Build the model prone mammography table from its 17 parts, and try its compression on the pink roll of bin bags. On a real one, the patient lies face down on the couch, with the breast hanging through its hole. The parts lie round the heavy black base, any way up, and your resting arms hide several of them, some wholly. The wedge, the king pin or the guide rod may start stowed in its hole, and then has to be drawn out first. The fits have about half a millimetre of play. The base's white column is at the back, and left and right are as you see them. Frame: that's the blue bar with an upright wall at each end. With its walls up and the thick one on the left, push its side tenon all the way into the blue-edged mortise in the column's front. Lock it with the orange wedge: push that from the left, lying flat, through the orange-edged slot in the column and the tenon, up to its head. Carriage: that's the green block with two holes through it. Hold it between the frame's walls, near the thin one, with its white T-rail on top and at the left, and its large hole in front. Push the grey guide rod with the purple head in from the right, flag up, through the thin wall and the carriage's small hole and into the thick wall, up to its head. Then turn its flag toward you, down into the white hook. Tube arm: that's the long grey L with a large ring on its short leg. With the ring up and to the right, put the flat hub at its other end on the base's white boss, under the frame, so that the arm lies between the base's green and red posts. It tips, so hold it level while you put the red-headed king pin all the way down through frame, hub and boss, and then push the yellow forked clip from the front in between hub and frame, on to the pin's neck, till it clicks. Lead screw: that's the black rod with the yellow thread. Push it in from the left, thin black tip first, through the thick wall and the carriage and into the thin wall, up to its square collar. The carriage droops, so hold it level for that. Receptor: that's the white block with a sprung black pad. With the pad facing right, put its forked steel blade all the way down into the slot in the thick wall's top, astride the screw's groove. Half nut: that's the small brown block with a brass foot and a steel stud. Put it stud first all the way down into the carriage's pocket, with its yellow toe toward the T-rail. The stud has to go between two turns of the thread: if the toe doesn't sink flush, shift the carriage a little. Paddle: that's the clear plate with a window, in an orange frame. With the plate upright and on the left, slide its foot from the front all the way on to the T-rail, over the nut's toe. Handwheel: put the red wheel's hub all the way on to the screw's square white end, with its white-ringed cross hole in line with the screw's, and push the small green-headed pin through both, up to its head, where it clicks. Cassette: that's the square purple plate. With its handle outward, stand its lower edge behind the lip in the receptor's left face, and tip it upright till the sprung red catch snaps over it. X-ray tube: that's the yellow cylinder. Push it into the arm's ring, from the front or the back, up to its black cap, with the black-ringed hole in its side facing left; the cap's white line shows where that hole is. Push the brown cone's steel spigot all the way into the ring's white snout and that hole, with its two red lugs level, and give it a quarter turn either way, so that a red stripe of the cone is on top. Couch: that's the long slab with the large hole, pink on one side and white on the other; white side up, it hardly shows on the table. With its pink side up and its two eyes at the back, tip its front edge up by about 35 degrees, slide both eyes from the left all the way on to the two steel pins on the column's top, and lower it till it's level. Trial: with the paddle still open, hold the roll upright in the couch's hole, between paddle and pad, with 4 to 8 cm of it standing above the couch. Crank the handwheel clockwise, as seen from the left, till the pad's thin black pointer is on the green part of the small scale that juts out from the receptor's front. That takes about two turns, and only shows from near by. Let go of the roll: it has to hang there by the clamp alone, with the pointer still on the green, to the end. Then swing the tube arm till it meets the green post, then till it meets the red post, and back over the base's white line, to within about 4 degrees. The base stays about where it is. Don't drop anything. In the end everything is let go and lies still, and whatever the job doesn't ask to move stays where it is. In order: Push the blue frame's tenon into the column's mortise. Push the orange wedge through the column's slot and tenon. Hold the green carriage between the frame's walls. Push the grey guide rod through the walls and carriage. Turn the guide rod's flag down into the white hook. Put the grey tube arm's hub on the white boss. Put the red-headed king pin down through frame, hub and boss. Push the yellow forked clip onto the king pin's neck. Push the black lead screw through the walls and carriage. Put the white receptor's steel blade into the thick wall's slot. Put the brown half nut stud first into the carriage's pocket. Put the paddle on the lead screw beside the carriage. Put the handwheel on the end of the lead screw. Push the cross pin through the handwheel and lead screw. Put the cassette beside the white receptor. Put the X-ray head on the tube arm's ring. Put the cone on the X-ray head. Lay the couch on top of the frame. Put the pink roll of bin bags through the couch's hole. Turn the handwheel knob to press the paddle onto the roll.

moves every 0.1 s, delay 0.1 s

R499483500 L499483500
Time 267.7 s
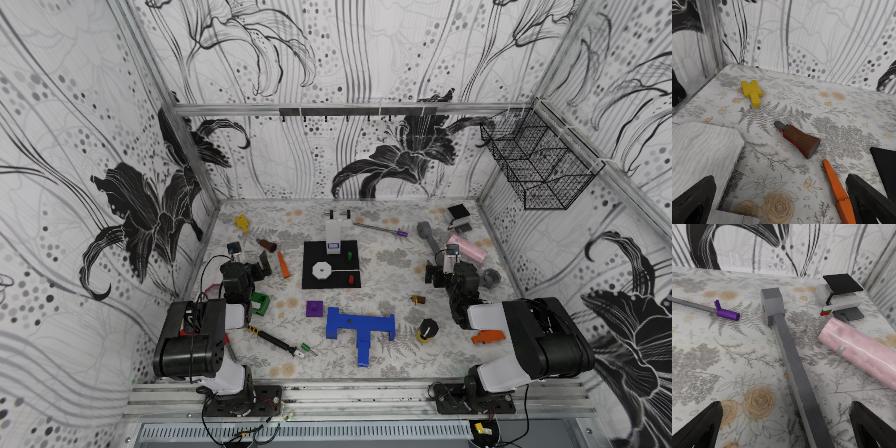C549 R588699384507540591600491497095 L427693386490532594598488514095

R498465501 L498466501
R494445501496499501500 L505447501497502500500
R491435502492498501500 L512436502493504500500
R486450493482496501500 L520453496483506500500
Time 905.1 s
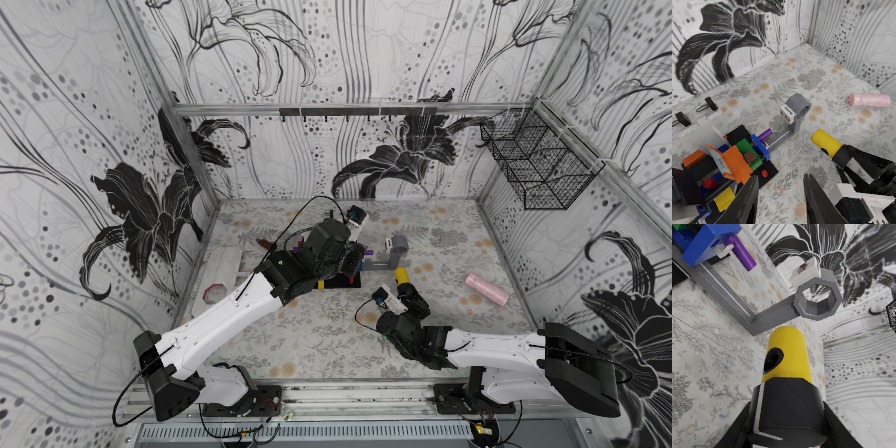C549 R550686352514529595559421515046 L513639358554553565577500436032

R496480519511504513490
R496482515509502510490
R494486512507501508490
R493489511506500507490
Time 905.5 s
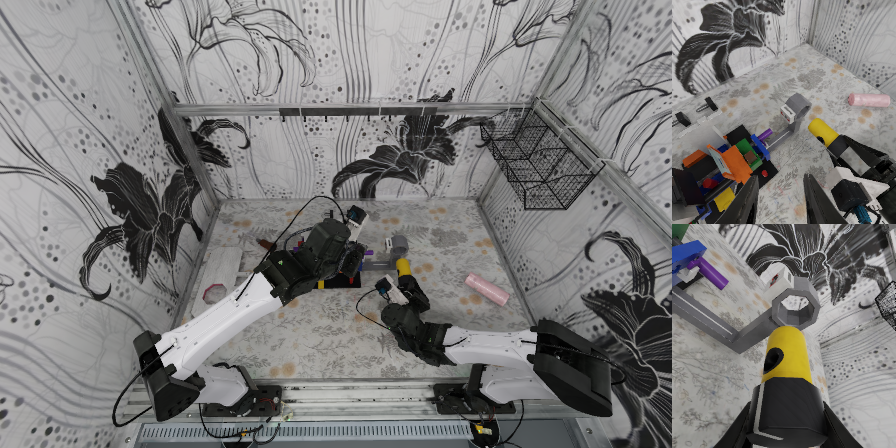C549 R551683357517522596566425506046 L513639358554553565577500436032

R494490511505499507490
R494489511505499507490
R494490509504499507490
R493491506504499506490
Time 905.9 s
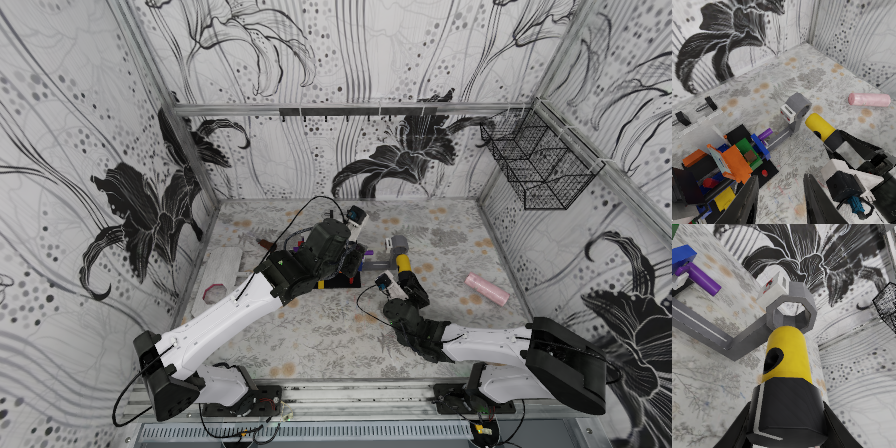C549 R551682360517521596567426504046 L513639358554553565577500436032

R493492503504499506490
R493491502504499507490
R493491502504499507490
R494491502504499507490
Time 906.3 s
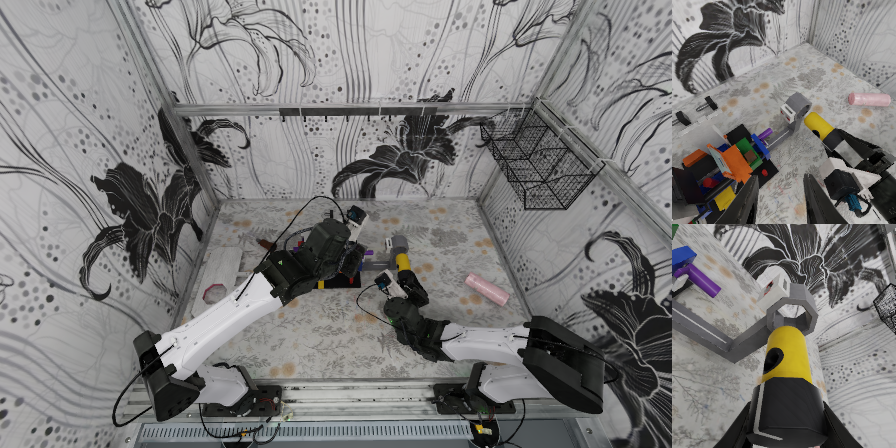C549 R551682361517521596566425505046 L513639358554554565577500436032

R494492502503499506490
R496494501503499504490
R497496501502500503490
R499498500
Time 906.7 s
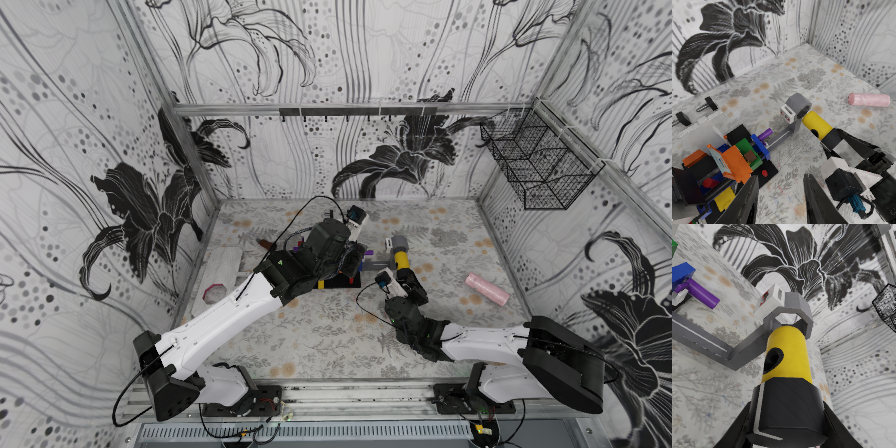C549 R549681361515519597570428503046 L513639358554553565577500436032

hold
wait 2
R500501502
R500501504
R500500506
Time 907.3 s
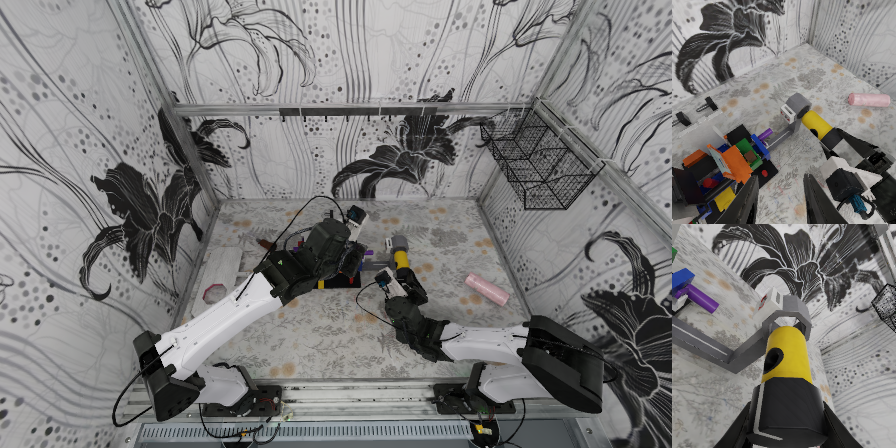C549 R549680361515518597571429502046 L513639358554553565577500436032

R499499507
R499497506
R497497504
R497496502
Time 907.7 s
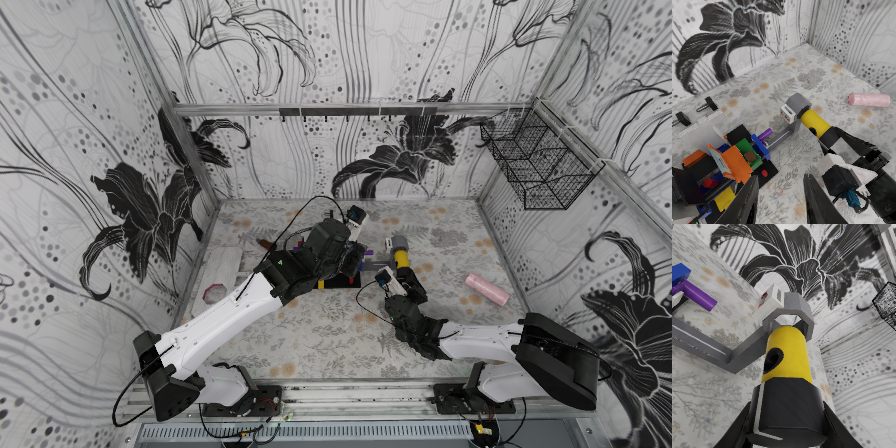C549 R550681363516519597570429502046 L513639358554553565577500436032

R497496502
R497497502
R497497502
R497497502
R498497502
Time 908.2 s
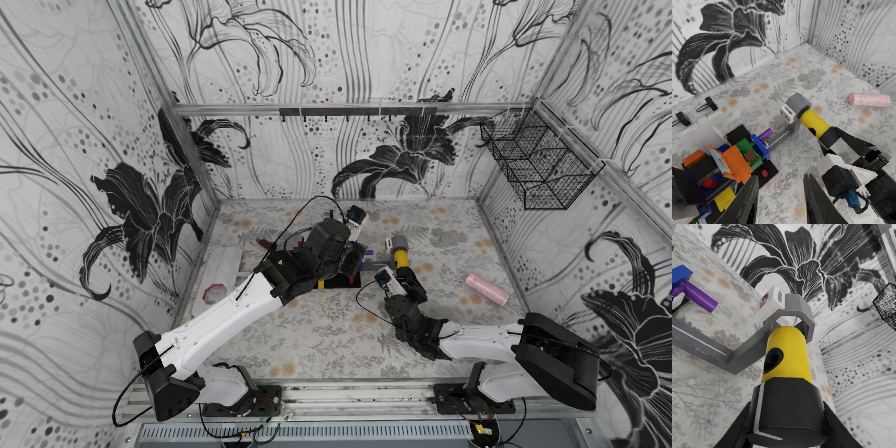C549 R549681363515519597570429502046 L513639358554553565577500436032

R499497502
R500499501
hold
hold
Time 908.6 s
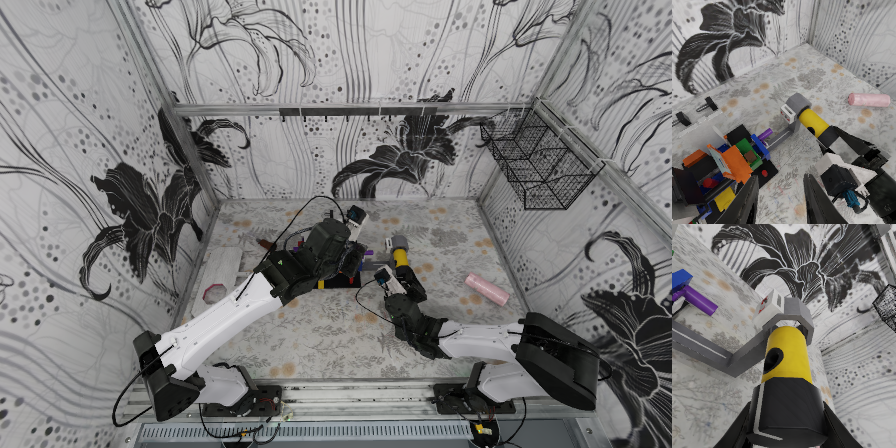C549 R549680363515518597571429502046 L513639358554553565577500436032

hold
R500500501
R501499503
R501500505
R500500506
R499500506
R498499506
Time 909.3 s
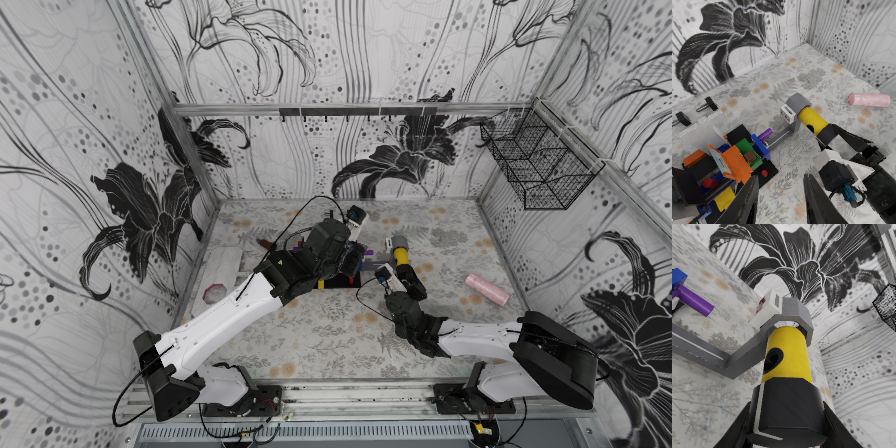C549 R549680365516518597571429502046 L513639358554553565577500436032

R500499510500497500490
R501499514500495500490
R502499517500493500490
R503500517500491499490
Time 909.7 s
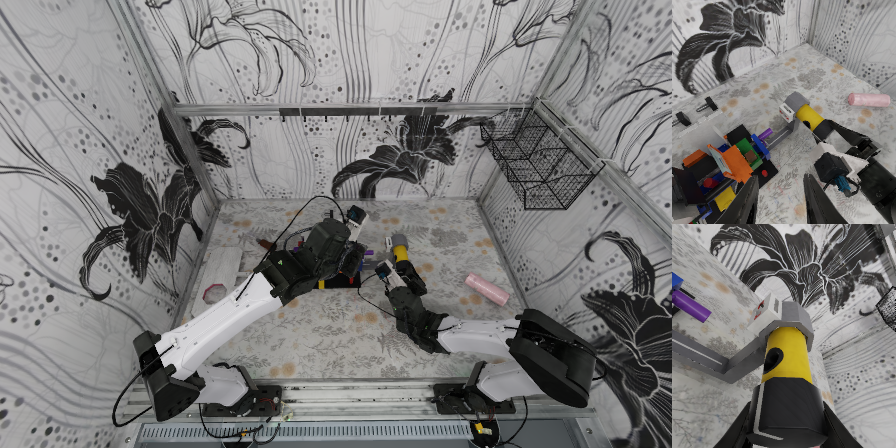C549 R550680368513519597571429504046 L513639358554553565577500436032

R503501516501491499490
R503501515501490499490
R502501515501490500490
R502501515501490500490
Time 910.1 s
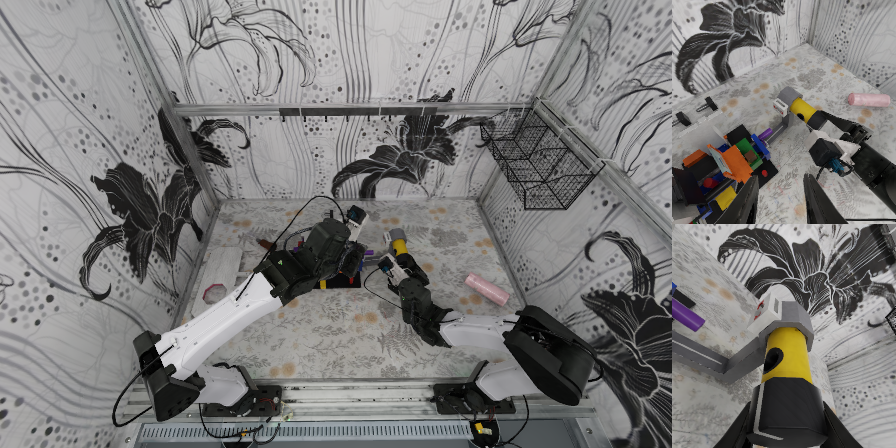C549 R551680374505519598570429510046 L513639358554553565577500436032

R501501509501493500490
R500501508501494500490
R500501507501494500490
R500501508501494500490
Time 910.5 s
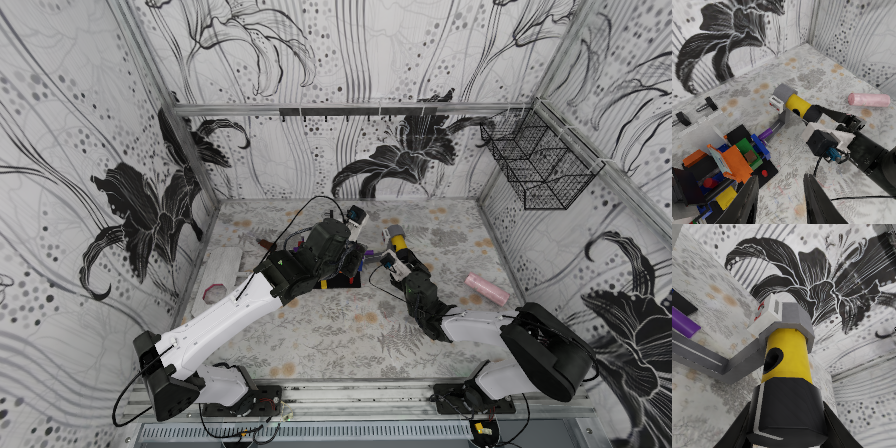C549 R551680379499519598569429515046 L513639358554553565577500436032

R500501505501495500490
R500500505501496500490
R500500506501496500490
R500501508500495501490
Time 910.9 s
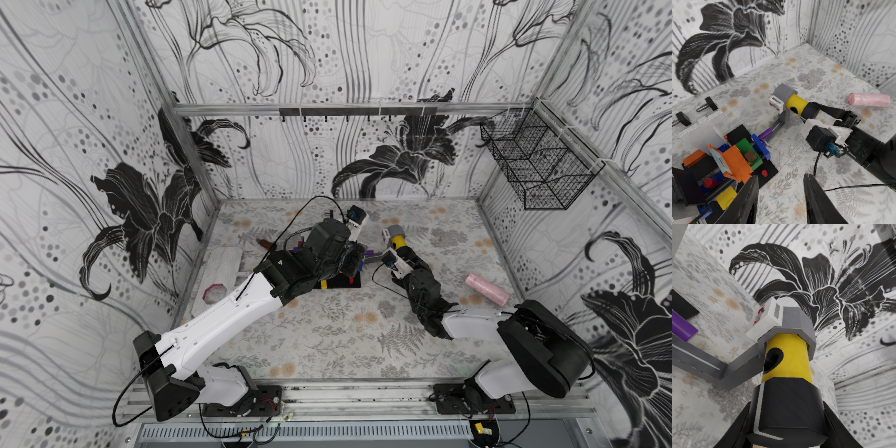C549 R552680381494519598568429518046 L513639358554553565577500436032

R500500508500495501490
R499500506500497500490
R499499503
hold
